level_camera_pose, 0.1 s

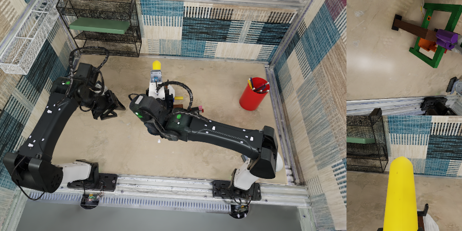R -44 593 450, -5 24 97, 100 1 5, 24. L -198 715 422, 50 85 18, 76 -53 37, 39. Camera 946, 2 87 49, 100 -2 0
R489648363495524597600501505024 L450679356550585518576447537039

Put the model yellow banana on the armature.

R492653362497527596600496504000 L450679356550584518576447537040
